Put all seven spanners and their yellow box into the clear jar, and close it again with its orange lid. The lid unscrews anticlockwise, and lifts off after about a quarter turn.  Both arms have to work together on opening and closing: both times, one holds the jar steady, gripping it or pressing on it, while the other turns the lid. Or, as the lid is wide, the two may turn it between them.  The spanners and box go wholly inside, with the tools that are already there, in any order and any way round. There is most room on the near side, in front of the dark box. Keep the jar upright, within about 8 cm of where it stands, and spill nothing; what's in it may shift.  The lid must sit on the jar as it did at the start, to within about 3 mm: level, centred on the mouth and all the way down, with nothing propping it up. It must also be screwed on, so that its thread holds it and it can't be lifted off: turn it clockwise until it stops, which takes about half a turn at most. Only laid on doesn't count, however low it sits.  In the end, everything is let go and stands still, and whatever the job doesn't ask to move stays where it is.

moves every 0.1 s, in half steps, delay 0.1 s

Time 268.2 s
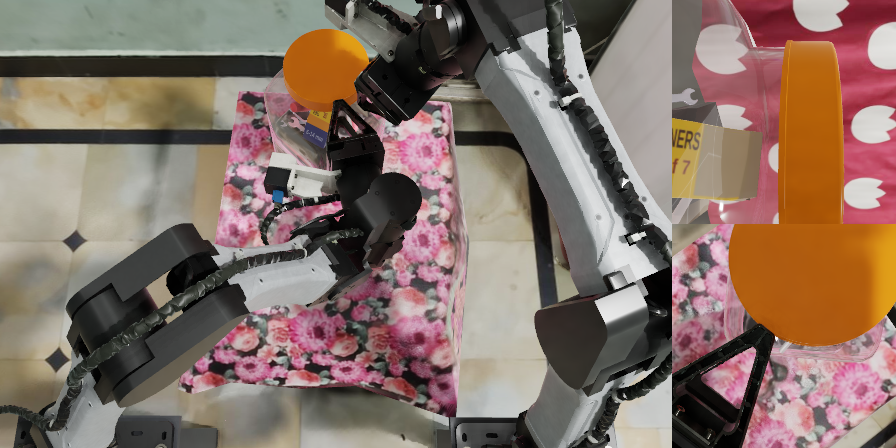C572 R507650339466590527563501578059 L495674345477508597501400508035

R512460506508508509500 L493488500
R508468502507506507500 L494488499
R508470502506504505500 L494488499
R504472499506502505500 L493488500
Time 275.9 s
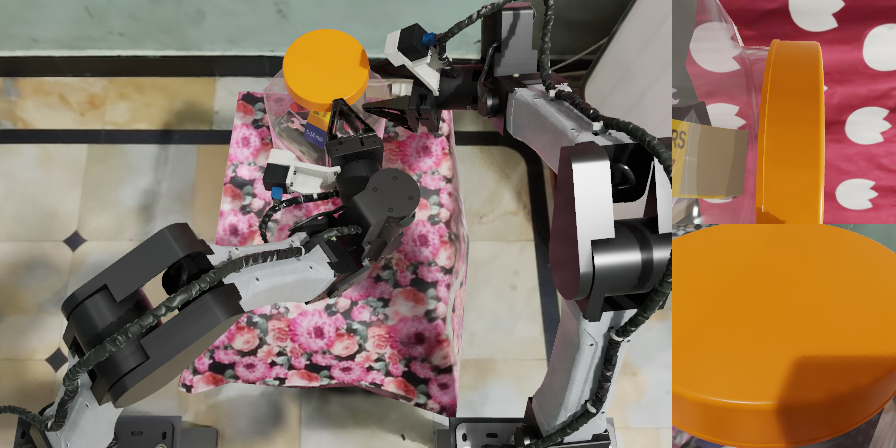C572 R505681356407531520520499598059 L495672345477507597499400507020

R495522496493500497500
R495522496493500497500
R495520496493500497500
R495520496493500497500
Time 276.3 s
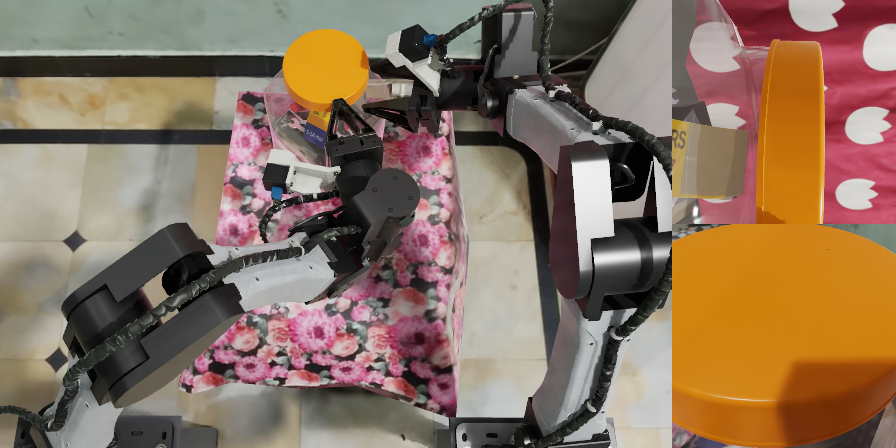C572 R505681356407530519520499598059 L495672345477507597499400507020

R495520496492502496500
R495520496492502496500
R495520496492502496500
R495520496492500496500
R494520495493500497500
R495518496493500497500
R495518496493500497500
R495524496493500497500 L506498501501508497490
R494528495492500496500 L510494500503514493490
R494528495492502496500 L510492500504524495490
R494528495492502496500 L510490500504530495490
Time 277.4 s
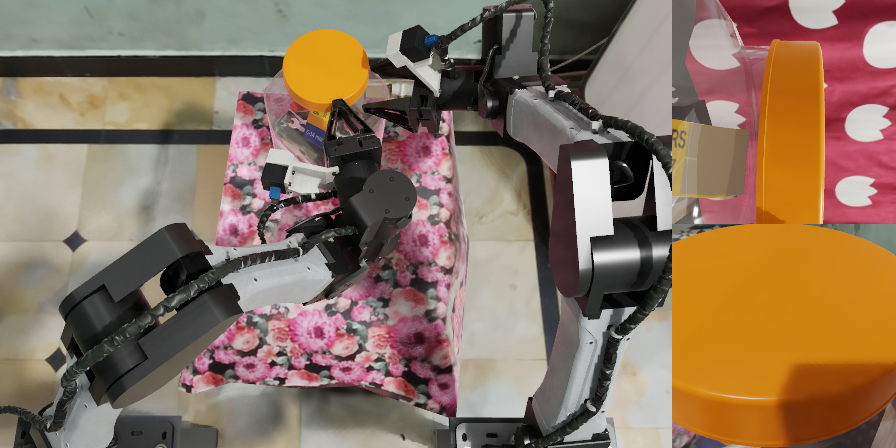C572 R505681356406529519519498598059 L495672345480507598499400507020

R494528495492502496500 L512490499504540495490
R494528495492502496500 L515488497504546495490
R494528495492502496500 L515488497504556495490
R494528495491502494500 L515488494504562495490
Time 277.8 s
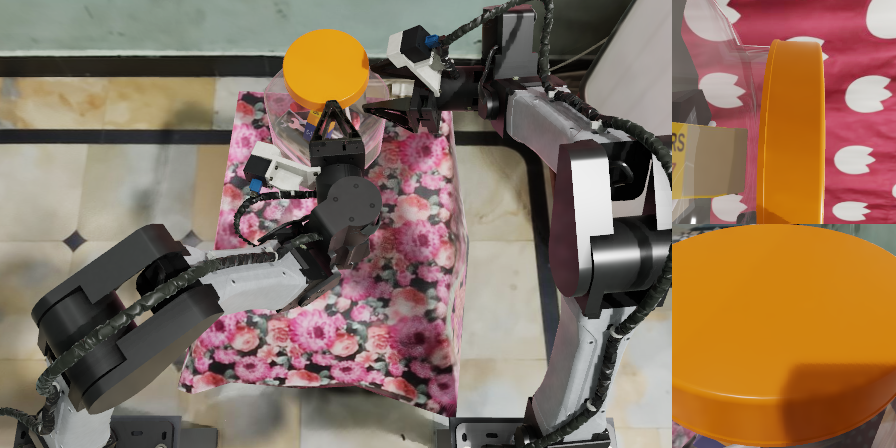C572 R505681356406529519519498598059 L493672345497507600499400507020

R494528495491502494500 L514488493503564498490
R494528495491502494500 L516490491503566498490
R494528495491502494500 L515490490503566498490
R495526496491502494500 L516492489502566499490
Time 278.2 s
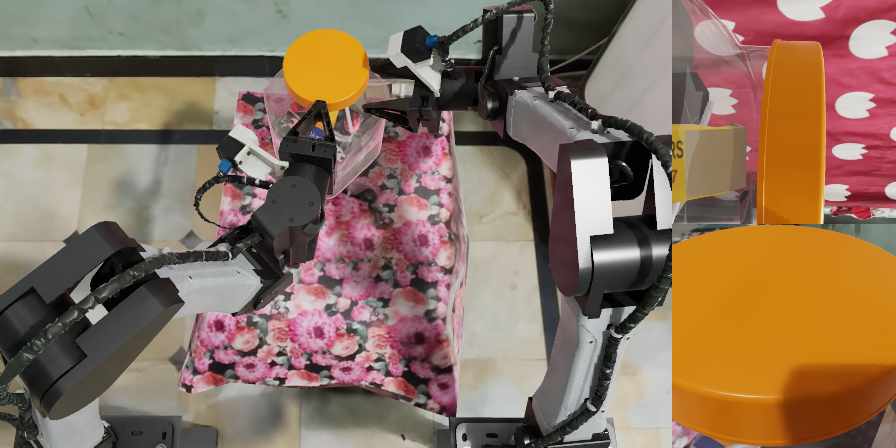C572 R505681356406528519519498598059 L489672345524507597501400507020

R495526496491502494500 L515494487502566499490
R495526496491502494500 L516494484500566500490
R495526496491502494500 L514496485500566500490
R495526496493502493500 L513498484500566500490
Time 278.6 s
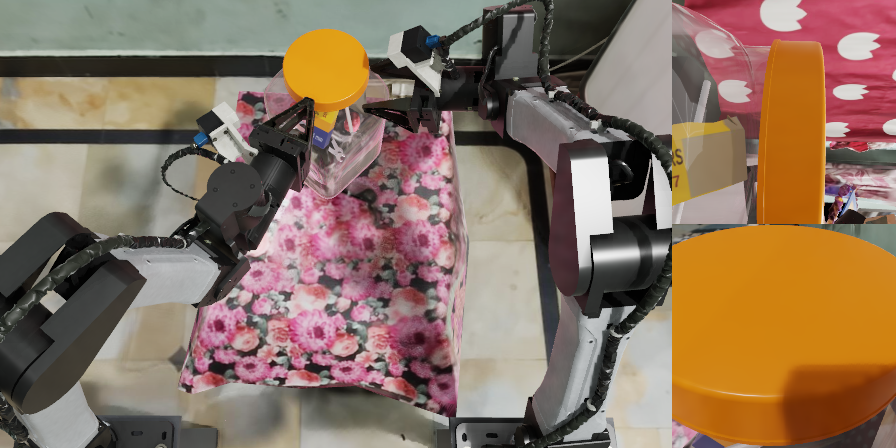C572 R505681356406528519519498598059 L486672346548507587503400506020

R495526496491502494500 L512500482500566500490
R495526496493502493500 L511502480498564501490
R495526496493502493500 L510504483497564499490
R495526496493504493500 L507506483497564499490
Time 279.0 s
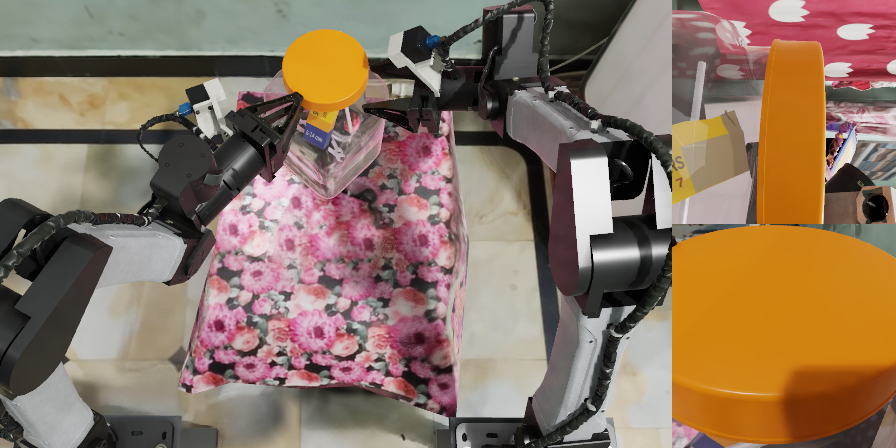C572 R505681356406528518519498598059 L483672347568507573504400506020

R495526496491504494500 L507508485497564499490
R496526498491504494500 L504506485497564499490
R497528495490504492500 L504508488496564498490
R497528495490504492500 L502508489496564498490
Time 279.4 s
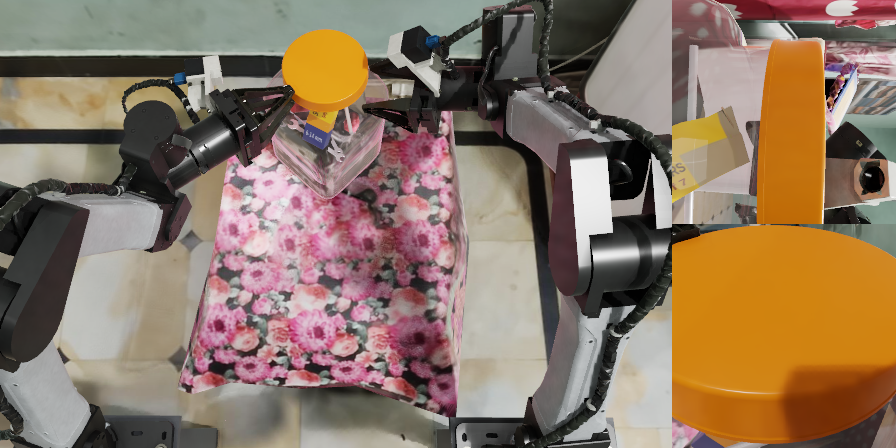C572 R505681356406528518519498598059 L480672350584506554505400504020

R498526497493502493500 L502508489495562496490
R498526497493502493500 L500508490493562497490
R498526497493502493500 L498508494493560497490
R496526498493502493500 L498508497493558497490
